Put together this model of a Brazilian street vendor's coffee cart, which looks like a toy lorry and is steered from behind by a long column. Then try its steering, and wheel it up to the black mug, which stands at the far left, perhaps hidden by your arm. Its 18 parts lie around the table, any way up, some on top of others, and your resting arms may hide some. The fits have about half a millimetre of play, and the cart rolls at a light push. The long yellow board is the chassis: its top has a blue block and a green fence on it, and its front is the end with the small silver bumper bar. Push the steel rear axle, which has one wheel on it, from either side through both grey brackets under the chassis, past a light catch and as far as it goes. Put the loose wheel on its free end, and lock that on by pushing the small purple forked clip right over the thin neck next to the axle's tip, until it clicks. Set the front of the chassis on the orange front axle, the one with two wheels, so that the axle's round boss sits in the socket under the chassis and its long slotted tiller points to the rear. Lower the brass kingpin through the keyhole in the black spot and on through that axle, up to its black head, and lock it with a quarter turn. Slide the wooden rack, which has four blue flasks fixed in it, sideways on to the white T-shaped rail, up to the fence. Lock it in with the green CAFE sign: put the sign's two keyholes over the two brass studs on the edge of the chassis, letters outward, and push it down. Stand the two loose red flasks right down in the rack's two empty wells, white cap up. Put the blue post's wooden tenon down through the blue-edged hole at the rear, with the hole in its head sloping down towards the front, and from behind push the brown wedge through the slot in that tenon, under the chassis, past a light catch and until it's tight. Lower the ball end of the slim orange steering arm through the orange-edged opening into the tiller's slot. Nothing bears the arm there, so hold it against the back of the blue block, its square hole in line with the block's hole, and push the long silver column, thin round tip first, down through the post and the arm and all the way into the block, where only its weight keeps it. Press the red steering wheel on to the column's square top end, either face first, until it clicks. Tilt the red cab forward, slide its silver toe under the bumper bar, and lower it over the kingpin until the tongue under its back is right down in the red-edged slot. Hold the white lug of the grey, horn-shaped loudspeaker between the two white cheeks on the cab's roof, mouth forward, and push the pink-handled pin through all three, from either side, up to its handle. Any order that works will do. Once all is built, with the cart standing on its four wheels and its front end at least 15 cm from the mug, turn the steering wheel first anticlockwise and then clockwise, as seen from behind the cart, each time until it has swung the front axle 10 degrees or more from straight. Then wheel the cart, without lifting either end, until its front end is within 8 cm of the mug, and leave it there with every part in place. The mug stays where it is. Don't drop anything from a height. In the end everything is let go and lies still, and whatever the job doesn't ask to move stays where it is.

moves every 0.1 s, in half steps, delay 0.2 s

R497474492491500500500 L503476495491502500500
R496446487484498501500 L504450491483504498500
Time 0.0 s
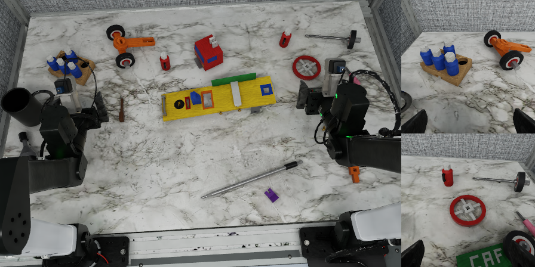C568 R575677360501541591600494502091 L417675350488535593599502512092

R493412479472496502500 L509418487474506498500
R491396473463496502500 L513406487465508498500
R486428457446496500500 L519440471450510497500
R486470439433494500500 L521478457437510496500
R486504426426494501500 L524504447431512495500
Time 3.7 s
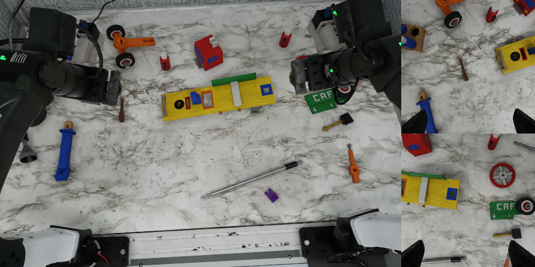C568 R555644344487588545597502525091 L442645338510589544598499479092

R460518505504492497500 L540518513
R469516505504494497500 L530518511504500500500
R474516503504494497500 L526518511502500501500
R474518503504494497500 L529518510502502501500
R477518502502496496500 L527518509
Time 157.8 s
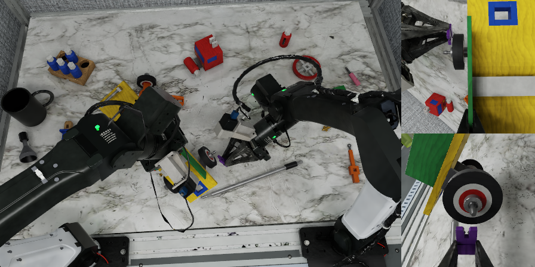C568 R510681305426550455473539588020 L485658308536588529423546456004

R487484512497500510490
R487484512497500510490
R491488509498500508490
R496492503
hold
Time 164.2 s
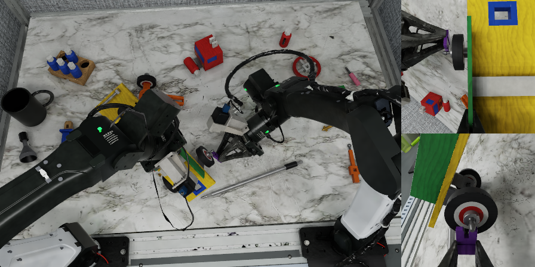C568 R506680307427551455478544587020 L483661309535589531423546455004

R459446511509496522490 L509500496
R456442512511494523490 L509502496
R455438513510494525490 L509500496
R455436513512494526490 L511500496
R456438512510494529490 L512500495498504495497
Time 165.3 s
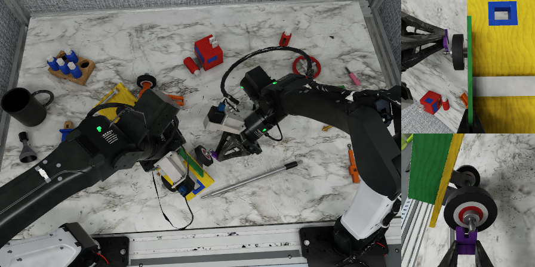C568 R506680308430555455481546587020 L483661309534589531423545454004

R456438512511494532490 L513502493498504495497
R467456508508496524490 L513502493498504495497
R478470505506496519490 L513502493498504495497
R482476505505498516490 L513502493497504496497
R489484504504498511490 L513502493498504495497
R495492502503498508490 L513502493498504495497
R497498501502498505490 L512502495498506495497
R499502502503500504490 L512502495499504497497
R502508501 L511500496
R504512502502500501490 L508500497
R505514503 L505500498
R505516503
R505518503 L499498506
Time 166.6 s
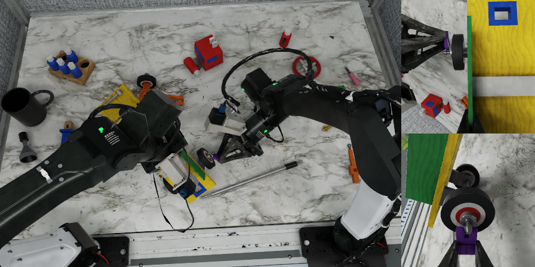C568 R507680307430555454481548586020 L484661307535589529423545455004

R505518503 L499498506
R505518503 L499498506
R504518504 L499498506
R504518504 L499498506
R504516504 L499498506
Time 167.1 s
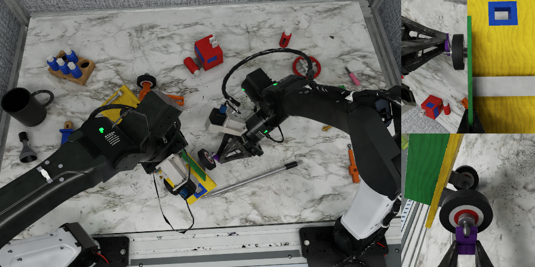C568 R507680307430554454480547586020 L484661307536589529423545455004

R505514503 L499498506
R504510502 L499498506
R504506497 L498498508
R504504496 L496498509
R504504496 L496498509
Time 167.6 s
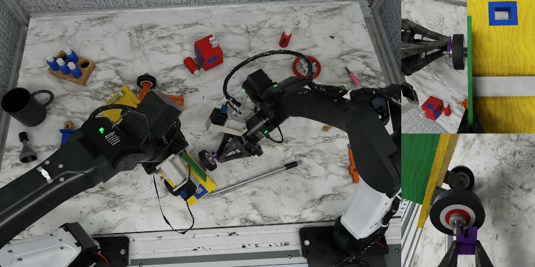C568 R507682308428554455480545587020 L485661307536589528423546455004

R504504496 L496498507
R504502496 L496498507
R504502496 L496498507
R503500495 L496498507
R503500495 L496498507
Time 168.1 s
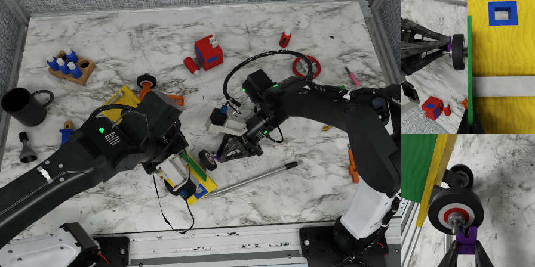C568 R507682308429555455480545587020 L485661307536589528423546455004

L496498507
L497498505
L497498505
L497498505
L497498505
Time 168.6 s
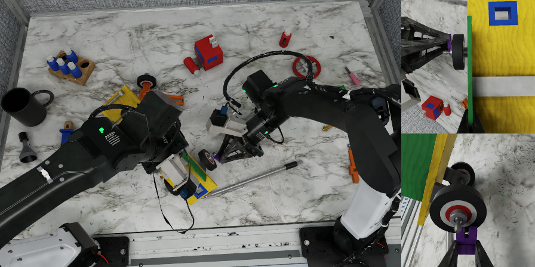C568 R508683307430555455481546586020 L485661307536589528423546455004

R500498500500500504490 L497498505
R499500497501500507490 L500498504
R499500497502498510490 L500498504
R497496501503498513490 L500498504
R496492504505498518490 L498498504
R494490504504500520490 L500498504
R494490504504500520490
R491488504504500520490
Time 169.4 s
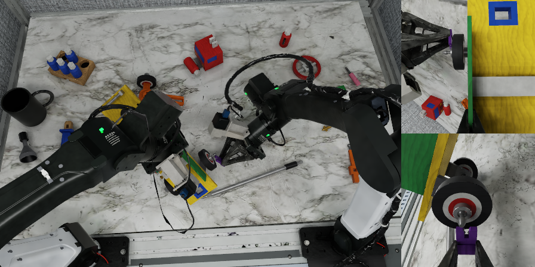C568 R509684306429554454478545587020 L485661307536589528423546455004

R490486506505500522490
R491486504505500522490
R489486504503500521490
R487486504503498521490
R488486505504500520490
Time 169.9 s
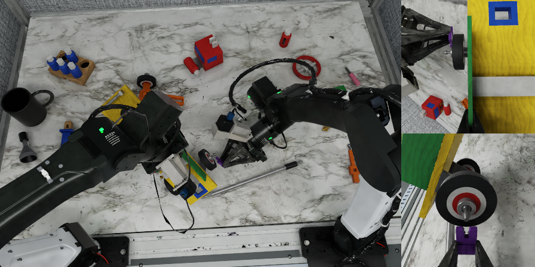C568 R509685305426550455476543587020 L485661307536589529423546455004

R490488506502500514490
R491490504501500512490
R492488507501500512490
R492488507499500511490
R493490505500500509490
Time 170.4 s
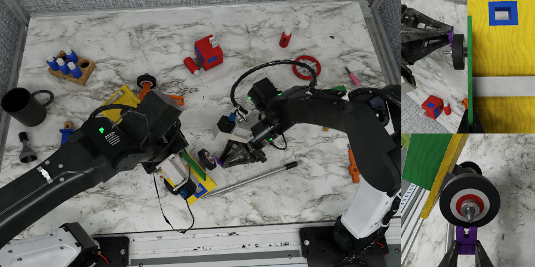C568 R508684305424547455473540587020 L485661307536589529423546455004

R496494504
R496496504
R496498503
hold
R498500504
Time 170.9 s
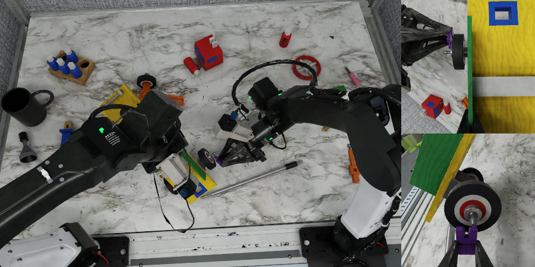C568 R508683305423544455471539587020 L484661308536589529423546455004

hold
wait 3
R498500504
R497500510503500499490
R498500508
hold
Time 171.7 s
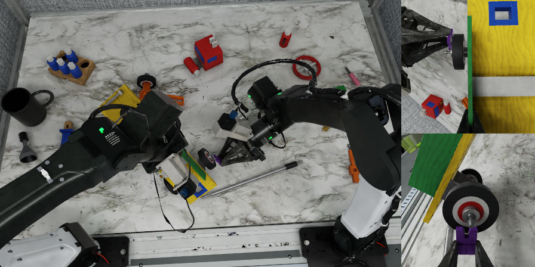C568 R507682306422544455471538588020 L484661308536589529423546455004

R503504499
R503504499
R503504499
R503504499
R503504499
R503504499
R503504499
R503504499
R503504499
R503504499
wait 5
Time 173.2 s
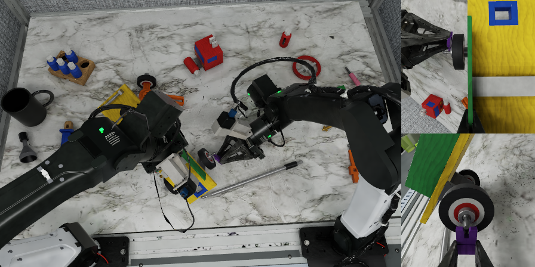C568 R507683307422545455471538588020 L484661308536589529423546456004

R498498499
R497496501
R497494501
R495492502
R493492501
R492492503
R490492502
R489490504
R488488505
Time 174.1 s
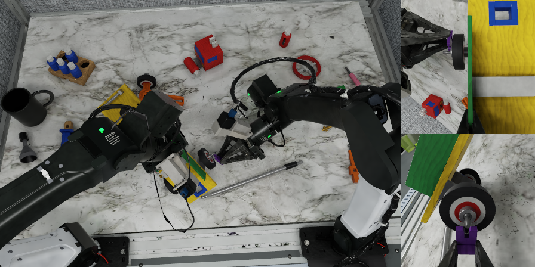C568 R507683307423545455471538588020 L484661308535589530423546456004

R488486505
R487486504
R487484504
R487486503
R489486504
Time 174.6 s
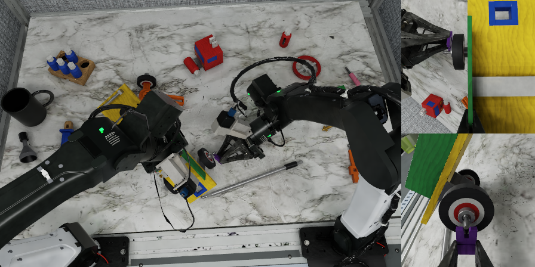C568 R507682307423545455472540587020 L484661308535589530423546456004

R489486504
R489486504
R489486504
R492488503
R495490502
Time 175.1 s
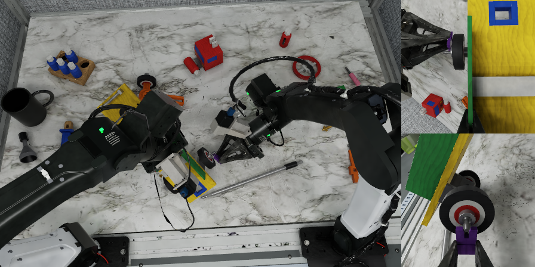C568 R506682307423545455472540587020 L484661308535589530423546456004

R496492503
R496492503
R497494501
R499496502
hold
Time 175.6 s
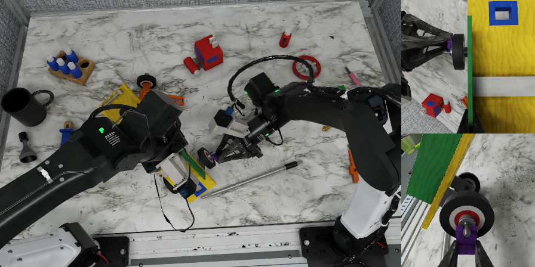C568 R505681307423545455472538588020 L484661308535589530423546456004

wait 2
R497496501
R493490501
R493490501
R490486502
R488484501
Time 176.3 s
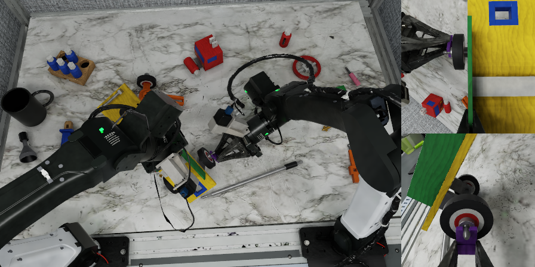C568 R505680308423545456472538588020 L484661308535589530423546456004

R487482503
R486480502
R483474503 L502500496
R482474500501498507490 L504500496
R479470501501496507490 L504500496
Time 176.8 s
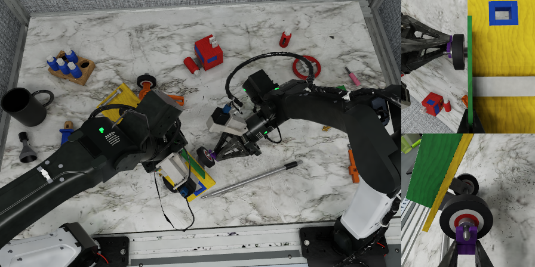C568 R505680308424547456474539588020 L484661308534589531423546456004

R480470499501496507490 L504500496
R482472500498498508490 L504500496
R479468501499498511490 L504500496
R475464501500498513490 L504500496
R475462501500496513490 L504500496
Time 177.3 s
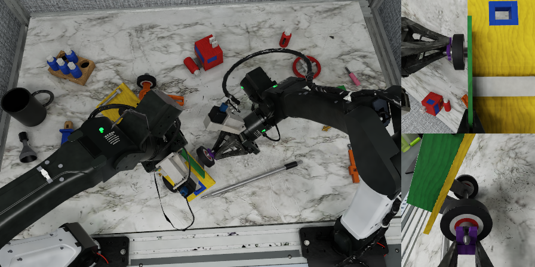C568 R504679309425549456475540588020 L484661309534589531423546455004

R472458502501496516490 L504500496
R470454501501496516490 L505500494497504496497
R469452500500496518490 L506500492496504496497
R467448499499494520490 L506500492496504496497
R464444500501494521490 L506500492496504496497
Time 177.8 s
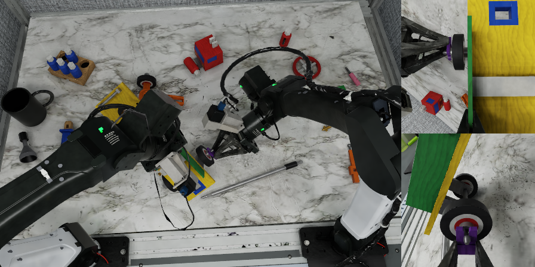C568 R504679309426552457477541588020 L483661309534589532423546455004

R465444498500494522490 L507500490496504496497
R463440497498494526490 L510500489496504496497
R459436497500494527490 L510502489496504496497
R459434497499494529490 L510500489496504496497
R459434497501492530490 L510502489496504496497
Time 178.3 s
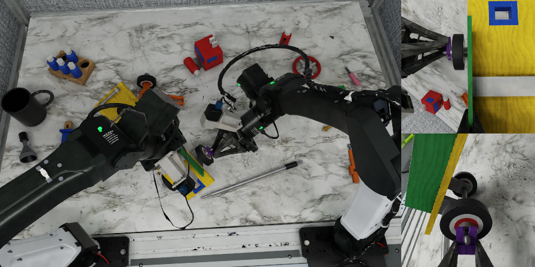C568 R503679310428555457479542588020 L483661309534589532423546455004

R459436497500492531490 L511502487496506496497
R459436497500492531490 L511502487496506496497
R459436497502492532490 L511502487496506496497
R460436496501492534490 L511502487496506496497
R460436496501492534490 L511502487496504496497
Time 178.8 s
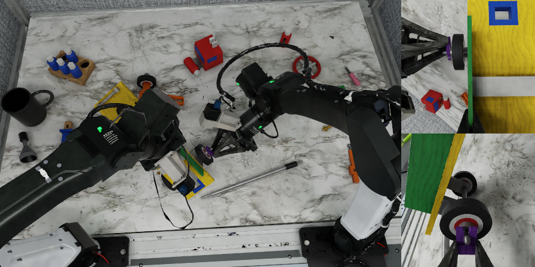C568 R503679310429556457480542588020 L483661310533588533423546455004

R460436496501492534490 L511502487494504495497
R460436496501492534490 L511502487496506496497
R471450495499494524490 L511502487496506496497
R480460490499496520490 L511502487496506496497
R486468488497498514490 L511502487494504495497
R487468489497498514490 L511502487494504495497
R491476487496500512490 L511502487494504495497
R495482484496500509490 L511502487494506495497
R499486484496500507490 L509502487495504497497
R500490487497500505490 L507502490496504498497
R501494489496500503490 L504502491
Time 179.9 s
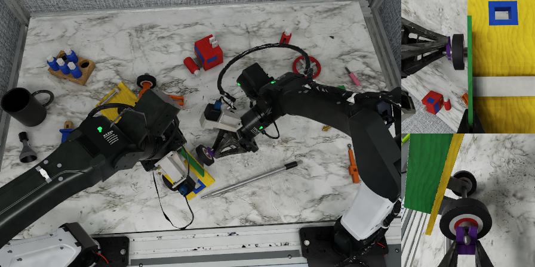C568 R504679309429557458482544588020 L484661309535588531423546455004

R504498488497502501490 L504500493
R503500490 L503500495
R502500492 L503500495
R500500496
hold
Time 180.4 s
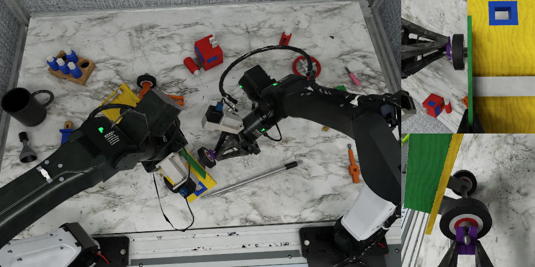C568 R505678308430557458484545588020 L485661308536588530423546456004

hold
hold
hold
hold
hold
hold
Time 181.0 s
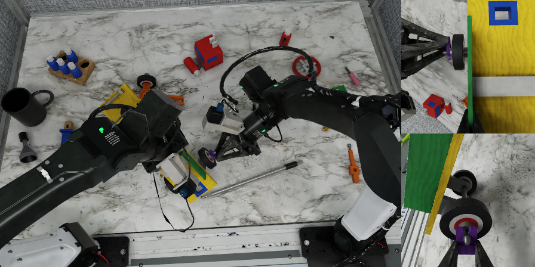C568 R505679308429557458484544588020 L485661308536588530423546456004

hold
hold
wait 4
R498500499497500501517
R498500499497500501517
R498500499497500501515
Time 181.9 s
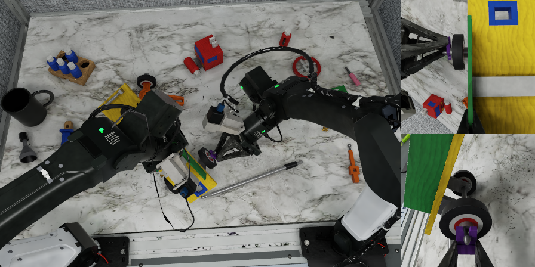C568 R505679308429557458483544588020 L485661308536588530423546456004

R502504496 L493500505
R506508496497500492500 L492500507
R506508496497500492500 L493500505
R525494508499500493500 L496500504
R546480520501502494500 L496500504
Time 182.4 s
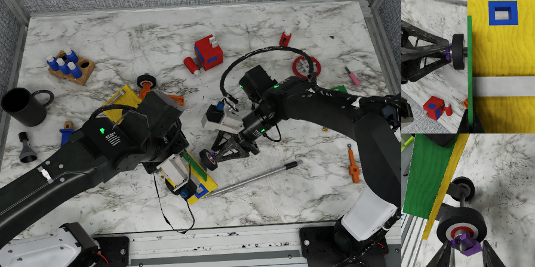C568 R504677308427554458482543588035 L485661307537588529423546456004

R558466531503502495500 L496500504
R568458538504504496500 L496500504
R573454534508508493500 L496500504
R577454529512514490500 L496500503
R575458524513516488500 L496500503
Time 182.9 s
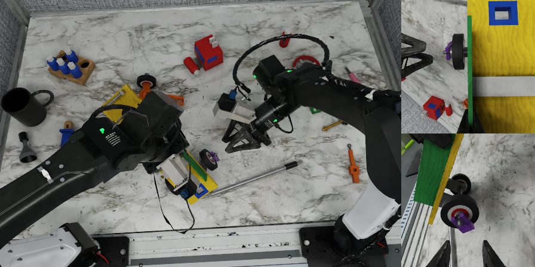C568 R513672314426555461486544589035 L485661307537588529423546456004

R577454525517522488500 L496500503
R581460527516526486500 L496500503
R576468522514526485500
R581474516512530481500
R586480511510532480500
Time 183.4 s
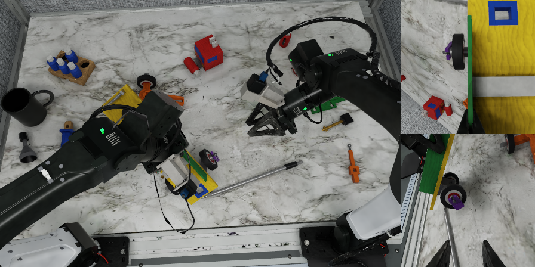C568 R525663321423559477500537593035 L485661307537588529423546456004

R574486508507528481500
R577484507507532481500
R581484504508536479500
R568490498504530482500
R574488499507534481500
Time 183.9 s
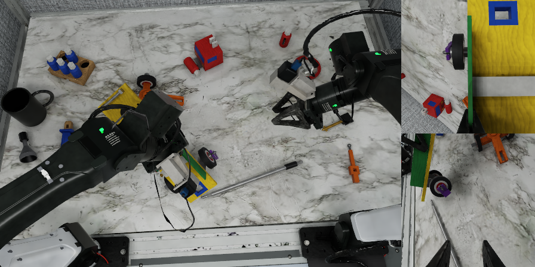C568 R538657325424565497521528594035 L485661308536588530423546456004

R579490499507538481500
R591488496508546479500
R597484494509550478500
R592486490509550478500
R589492488506550479500
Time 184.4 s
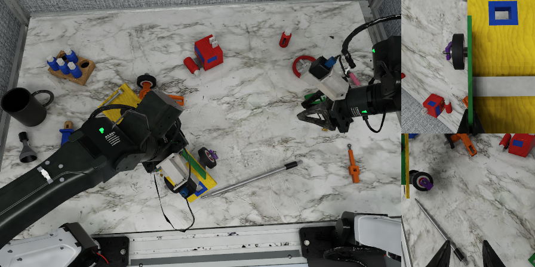C568 R555651326433570524548518586035 L485661308536588530423546456004

R563500489502536483500
R558502491504534484500
R555504489503532486500
R559502489504534484500
R547500495504526487500
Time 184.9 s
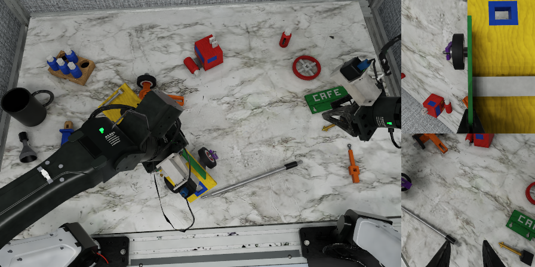C568 R566648323445573541568511572035 L485661308536588530423546456004

R540502495504522488500
R536506495501522489500
R536504495502522487500
R536502495504520488500
R536502495504520488500
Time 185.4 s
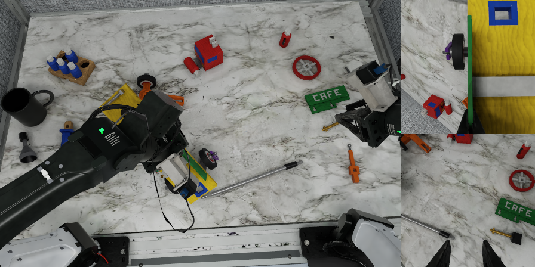C568 R572647321453574549577507563035 L485661308536588529423546456004

R537504498504520488500
R535504497504518488500
R530504499503514490500
R524504501503510490500
R519506503502508492500
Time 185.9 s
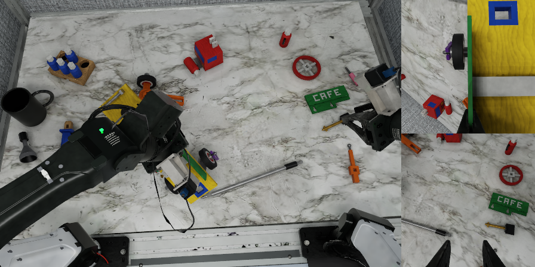C568 R575646320459574554582504557035 L485661308536588529423546456004

R519506503502508492500
R517506502502508492500
R519504503502506492500
R516504504502506492500
R511502505503504495500
R504500504
